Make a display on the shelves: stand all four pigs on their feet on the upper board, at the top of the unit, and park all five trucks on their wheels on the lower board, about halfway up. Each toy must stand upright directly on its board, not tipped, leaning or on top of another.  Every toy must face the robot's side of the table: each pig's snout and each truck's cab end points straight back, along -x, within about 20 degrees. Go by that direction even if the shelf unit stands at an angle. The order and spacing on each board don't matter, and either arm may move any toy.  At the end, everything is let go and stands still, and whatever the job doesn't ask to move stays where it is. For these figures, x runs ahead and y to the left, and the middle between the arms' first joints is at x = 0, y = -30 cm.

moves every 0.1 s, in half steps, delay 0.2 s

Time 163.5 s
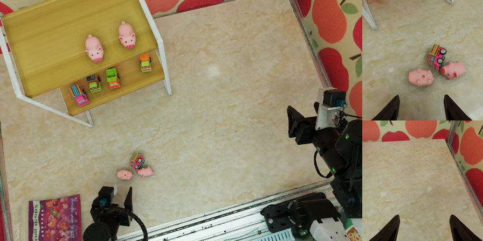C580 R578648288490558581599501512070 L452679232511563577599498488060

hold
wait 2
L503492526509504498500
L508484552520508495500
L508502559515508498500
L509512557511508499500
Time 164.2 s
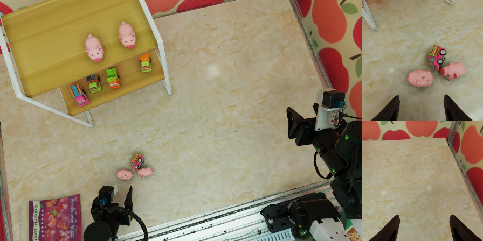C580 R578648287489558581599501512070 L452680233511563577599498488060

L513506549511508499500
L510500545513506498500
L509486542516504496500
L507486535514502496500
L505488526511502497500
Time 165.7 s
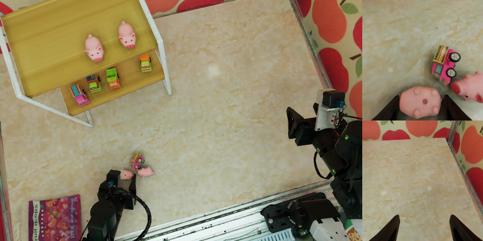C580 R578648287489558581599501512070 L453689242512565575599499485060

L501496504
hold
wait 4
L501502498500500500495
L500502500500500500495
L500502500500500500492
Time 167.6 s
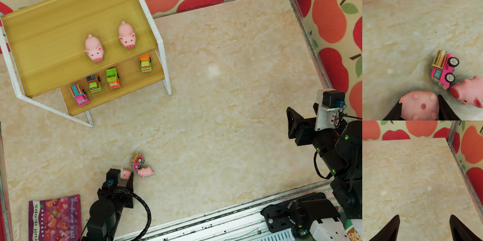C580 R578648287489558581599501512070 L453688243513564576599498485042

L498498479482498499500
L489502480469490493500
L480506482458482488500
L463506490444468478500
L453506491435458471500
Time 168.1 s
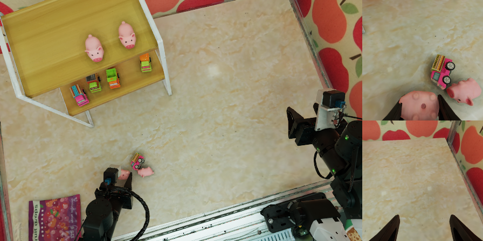C580 R578648287489558581599501512070 L452683244512568572599495488042

L441506487427448465500
L437510480423442457500
L437520467420438452500
L440528456421434450500
L446534447422434446500
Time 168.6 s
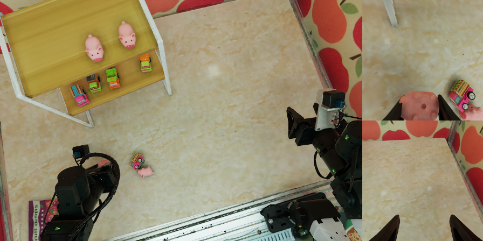C580 R578648287489558581599501512070 L437677251507586551594477526042

L449532444424432445500
L454526443427430444500
L460518443430430445500
L468512439433432443500
L473506436433432443500
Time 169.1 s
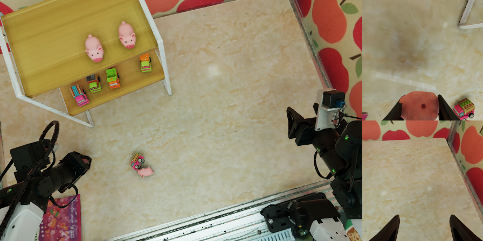C580 R578648287489558581599501512070 L421680250518596523563471572042

L469504439437432443500
L466502445439430443500
L471502448446438447500
L480502453454446451500
L498508458462460460500
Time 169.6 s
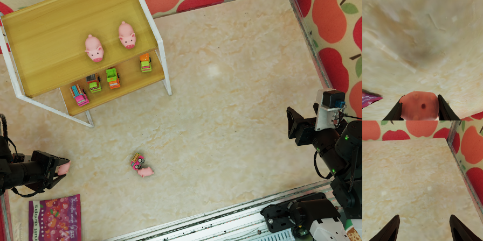C580 R578648287489558581599501512070 L405682246538592511518481597042

L507516462466470465500
L518522466473480471500
L523526469476486474500
L527522470479490477500
L529520471481494480500
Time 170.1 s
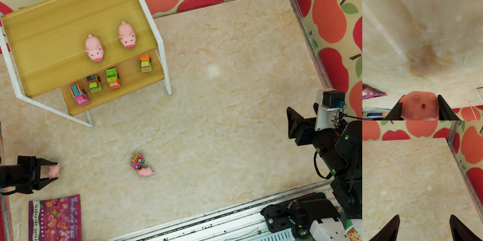C580 R578648287489558581599501512070 L400685244547588509499490600042

L529514473482494482500
L529510473482496484500
L527508472484496485500
L527508472484496485500
L527508472484496485500
L527508472484496485500
L526508474484496485500
L523504477487498486500
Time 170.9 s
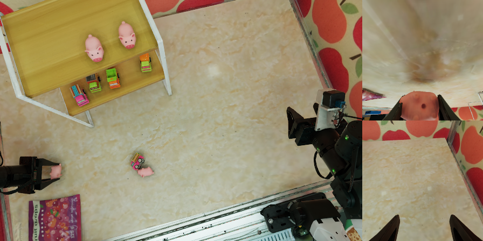C580 R578648287489558581599501512070 L400687244549587508497492600042

L517500484490498491500
L509496490495500495500
L503498497
hold
hold
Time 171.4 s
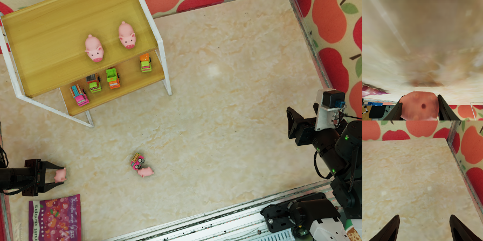C580 R578648287489558581599501512070 L404687240555584503495500600042

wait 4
L497498503
hold
L497498503
L497498503501500502529
L497498503501500502529
L498498501501500502517
hold
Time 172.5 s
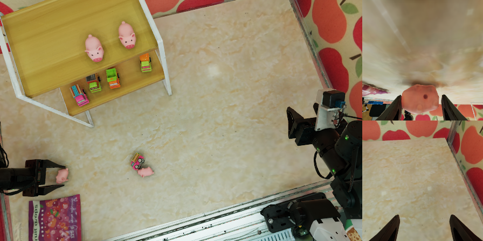C580 R578648287489558581599501512070 L404688240555583503495500600070

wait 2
L495484496498500499500
L495468490495502496500
L468454497497498510500
L448448502496496520500
L454460501496494545500
L466466501491494566500
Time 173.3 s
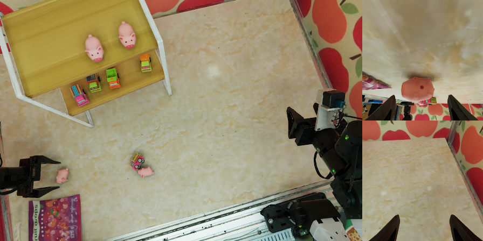C580 R578648287489558581599501512070 L399683242552585504494499600070

L493476496491492589500
L506484500493492604500
L510494501495488613500
L497496503499484618500
L490496505505482622500
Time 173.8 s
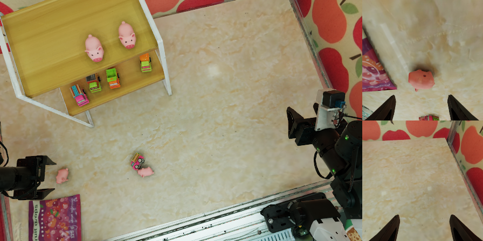C580 R578648287489558581599501512070 L402678240515599499496501600070

L488490505509480623500
L496488507510486617500
L504486507514492612500
L500488506513494593500
L497494503509496577500
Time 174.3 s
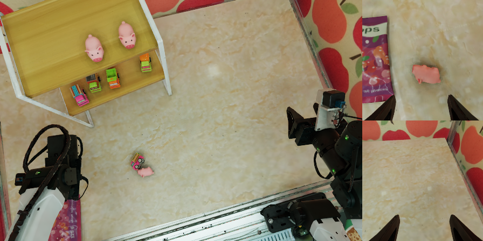C580 R578648287489558581599501512070 L412680240447585497498502600070

L489492503509496557500
L487488502508498544500
L487484501506500531500
L488484499504500524500
L488486497501500517500
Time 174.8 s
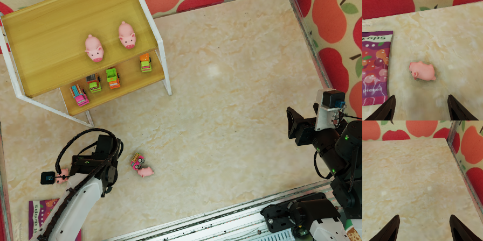C580 R578648287489558581599501512070 L415682241426567498498500600070

L491490495500502515500
L493490496498502514500
L493492496498502514500
L493494496497502512500
L495496496498502508500
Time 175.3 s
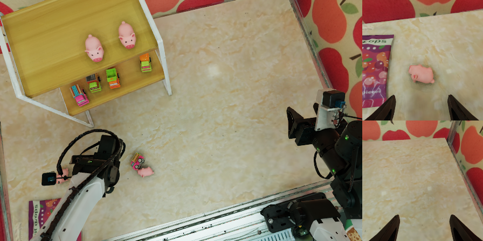C580 R578648287489558581599501512070 L414681241423563499497498600070

L497496497
L499500496
L499502496
L501502496
hold
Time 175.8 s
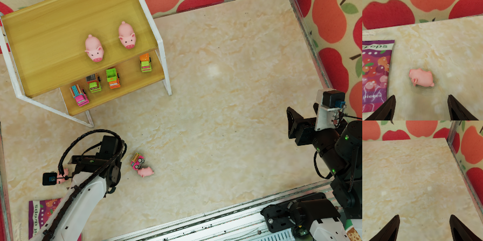C580 R578648287489558581599501512070 L413680240420559499498499600070

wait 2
L496508515502516492500
L489516530504534487500
L478516525506540487500
L470510525512538489500
L466514530513528491500
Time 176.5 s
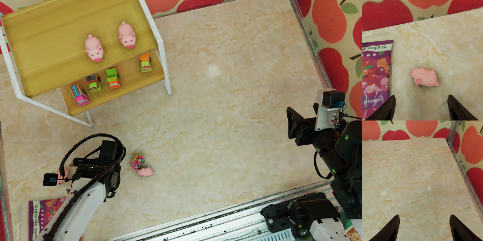C580 R578648287489558581599501512070 L411683238421561505508503600070

L467520534510518493500
L474520540512512493500
L479516538512508495500
L484518527508506494500
L488516521505504495500
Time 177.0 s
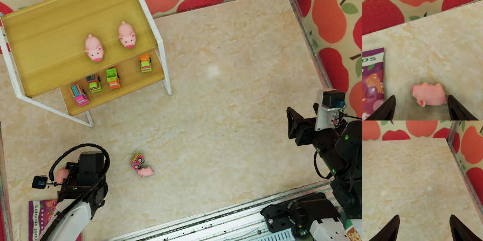C580 R578648287489558581599501512070 L405686238423563512517502599070

L492510521507504496500
L496508520507504496500
L499504518508502494500
L499504518508502494500
L499504516508502494500
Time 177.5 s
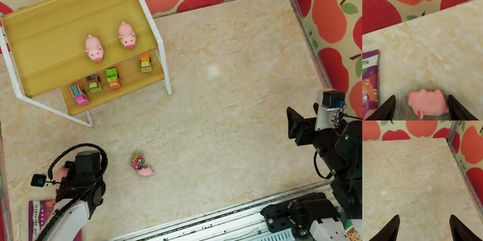C580 R578648287489558581599501512070 L403688239423563513518502598070

L499504516508502494500
L500502515505502495500
L499502510
L500502506
hold
